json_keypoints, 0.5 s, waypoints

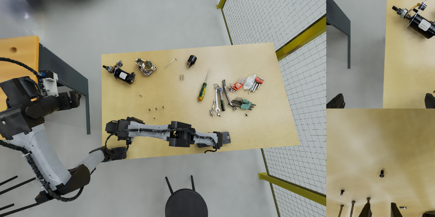R 165 112 57, 30 -16 -94, 48 87 1, 24. L 277 355 324, 48 0 -88, -1 -100 0, 93. Camera 62 -18 915, 18 -3 -98, -14 -99 0
{"right": {"points": [129.3, 130.8, 169.6, 154.4, 92.4, 56.6, 175.7, 131.0, 56.8]}, "left": {"points": [219.2, 355.8, 429.1, 276.8, 299.0, 324.0, 277.7, 411.8, 324.0]}}

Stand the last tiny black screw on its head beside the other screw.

{"right": {"points": [131.8, 134.4, 129.9, 154.4, 95.1, 16.6, 178.7, 132.2, 17.2]}, "left": {"points": [219.2, 355.8, 429.0, 276.8, 298.9, 323.9, 277.7, 411.9, 324.1]}}
